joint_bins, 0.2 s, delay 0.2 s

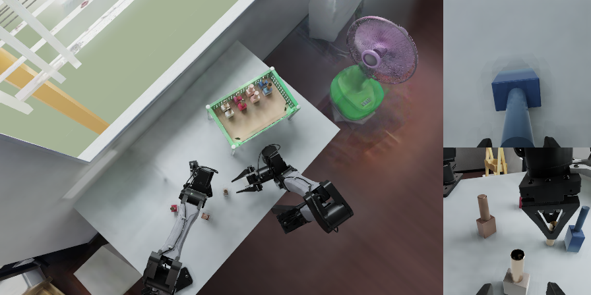R joints 7 87 21 19 -73 -48, 222 -114 86, 8 97 -21, 100 -8 2, 43. L joints -48 112 82 -48 -5 -31, 289 21 45, 20 -7 -98, -28 -96 1, 41. Camera 194 -35 1322, 15 -8 -99, -46 -89 0

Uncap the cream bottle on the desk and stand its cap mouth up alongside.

128 128 128 128 128 128 122 125 114 120 140 120 135 117
